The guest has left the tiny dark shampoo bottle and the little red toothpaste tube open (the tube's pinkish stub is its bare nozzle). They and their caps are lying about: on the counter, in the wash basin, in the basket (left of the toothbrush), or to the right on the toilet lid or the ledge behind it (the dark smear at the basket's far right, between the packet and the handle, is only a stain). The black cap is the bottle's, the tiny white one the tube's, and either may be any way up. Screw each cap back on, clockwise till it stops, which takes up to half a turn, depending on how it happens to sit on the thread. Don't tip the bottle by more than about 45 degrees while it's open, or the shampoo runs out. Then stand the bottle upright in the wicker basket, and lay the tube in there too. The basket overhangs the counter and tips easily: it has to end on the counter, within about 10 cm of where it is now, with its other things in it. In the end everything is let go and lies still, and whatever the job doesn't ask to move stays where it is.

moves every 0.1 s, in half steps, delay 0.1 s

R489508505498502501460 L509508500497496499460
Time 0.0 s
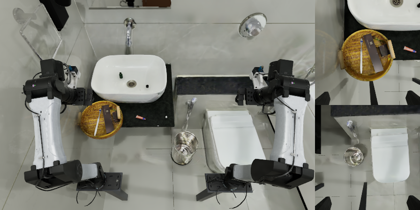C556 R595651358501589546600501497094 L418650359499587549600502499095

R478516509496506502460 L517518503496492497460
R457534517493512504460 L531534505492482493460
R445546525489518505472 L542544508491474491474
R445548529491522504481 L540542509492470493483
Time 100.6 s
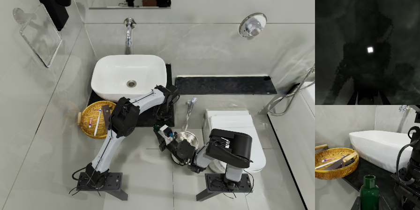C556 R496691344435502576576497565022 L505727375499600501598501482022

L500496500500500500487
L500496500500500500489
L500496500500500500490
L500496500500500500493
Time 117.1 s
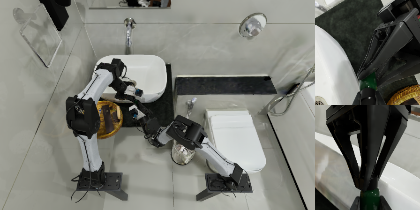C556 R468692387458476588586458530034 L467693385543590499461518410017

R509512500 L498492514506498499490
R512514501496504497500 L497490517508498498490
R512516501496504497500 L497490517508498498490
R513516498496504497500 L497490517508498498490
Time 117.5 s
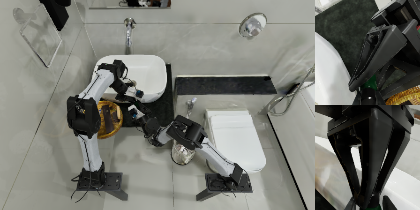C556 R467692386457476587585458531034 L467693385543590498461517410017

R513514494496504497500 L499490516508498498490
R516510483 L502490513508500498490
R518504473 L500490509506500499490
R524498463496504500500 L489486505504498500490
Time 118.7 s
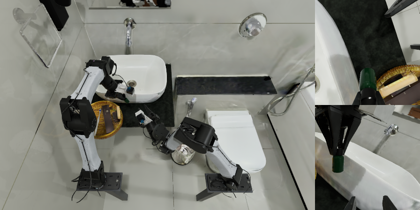C556 R479688374457483589584458533034 L450689387535594503469515406017

R544492494490504494500 L399492481497488521490
R546500498489504492500 L401498480495488522490
R532512502491504491500 L429498479495492518490
R532514506491504491500 L429502479495492518490
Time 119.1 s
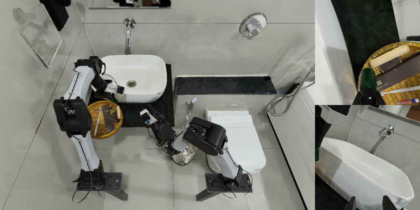C556 R486683372458485589585459533034 L435690387526596505475511404017

R533518508490504489500 L423508480494492519490
R541516506488502488500 L407512479493488521490
R529512506491502491500 L427510478493492517490
R522514505492500493500 L431524478493492517490
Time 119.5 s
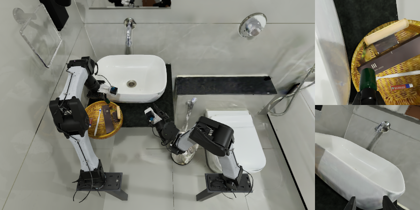C556 R491681373459488591585458533034 L423691387519598506480509402017

R518524505491498491500 L432536480491492518490
R521528505490498489500 L420544482492488520490
R520522508491500491500 L413552487493486521490
R514518506492500493500 L417564490493486521490
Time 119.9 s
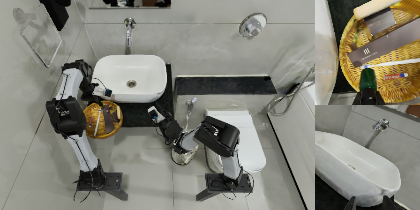C556 R495681373459490591584458534034 L413696386511599504486506401017

R509522505492500493500 L428572491493488521490
R506526504494500492500 L444576494493492517490
R504526504494500492500 L458572496494494514490
R504524503495500494500 L467564496496494511490
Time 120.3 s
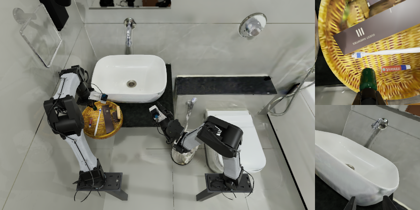C556 R495681374459492591584458534034 L405706385504600503490503401017

R504522503495500494500 L473554495495496509490
R504522503496500493500 L477540494496496506490
R502518504497500495500 L481536494496496504490
R501514502 L488534488496498504490
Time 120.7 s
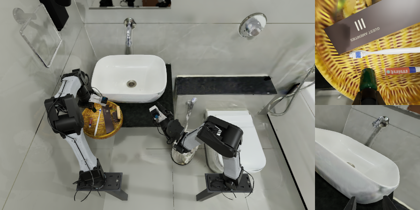C556 R496682374459493591584458535034 L403710386502600504491504400017

R498512501 L491536487493498504490
R498510501 L490538485493498504490
R498510501 L491536487493498504490
R498510501 L492534484492498502490
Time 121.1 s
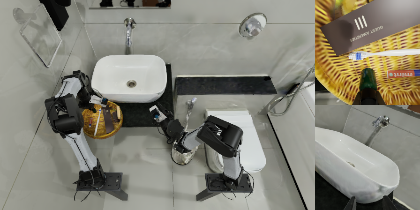C556 R496683374458493591583457535034 L403713386501600505491505401017

R498510501 L493532486492498502490
R500510500 L493526486492498502490
R500506500 L494522483492498502490
L493520481492498502490
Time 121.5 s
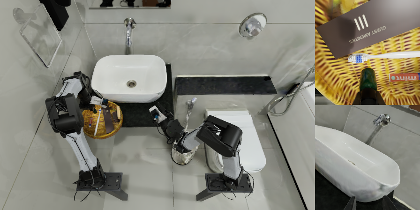C556 R496684374458494591583457535034 L402715387501600505491505401017

L495520480490498503490
L493518481490498503490
L493518481492498502490
L496516482492498502490
